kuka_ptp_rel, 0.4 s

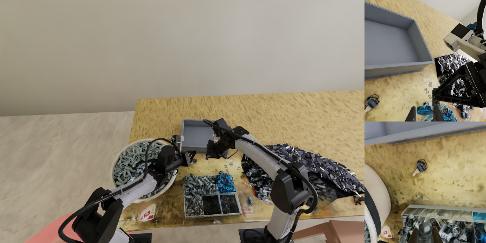R joints 26 107 93 -59 -15 42, 359 -85 151, 14 37 -92, -21 -89 -40, 12. L joints -35 91 49 21 16 -37, 357 0 188, 58 -75 -33, -44 -63 64, 16. Camera -59 49 896, 66 0 -75, -3 -100 -2

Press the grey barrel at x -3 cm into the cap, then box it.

R: PTP_REL {A1 -3.09, A2 1.52, A3 2.12, A4 7.70, A5 -5.20, A6 13.52}
R: GRIP(8.4)
L: PTP_REL {A1 -4.27, A2 3.94, A3 2.59, A4 1.93, A5 -7.12, A6 0.71}
L: GRIP(12.9)
